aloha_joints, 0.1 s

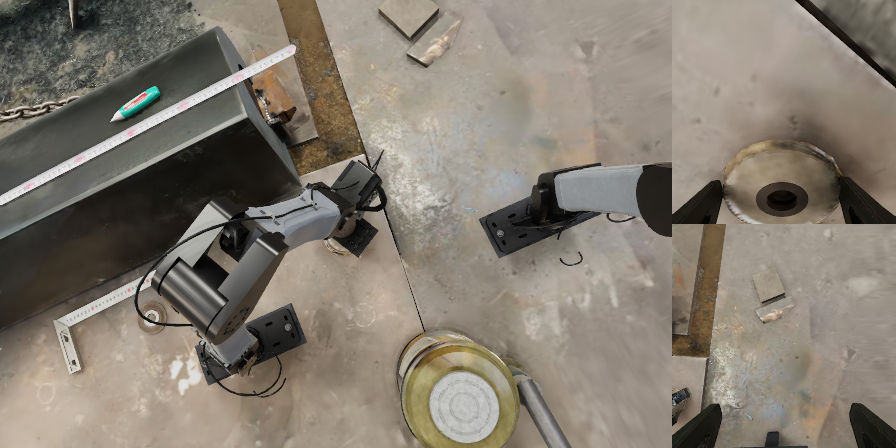R joints -13 76 98 -84 -5 -10, 271 -349 415, 48 -2 -88, -3 -100 1, 92. L joints -61 117 51 -25 0 0, 141 43 20, 1 1 -100, -88 -48 -1, 82. Camera -3 -10 855, 19 8 -98, -40 -90 -15
[-1.073, 2.034, 0.894, -0.439, -0.009, -0.005, 0.89, -0.231, 1.326, 1.716, -1.465, -0.091, -0.182, 1.00]

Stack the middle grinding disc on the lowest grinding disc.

[-1.071, 2.035, 0.879, -0.417, -0.004, -0.003, 0.45, -0.231, 1.326, 1.716, -1.465, -0.091, -0.182, 1.00]
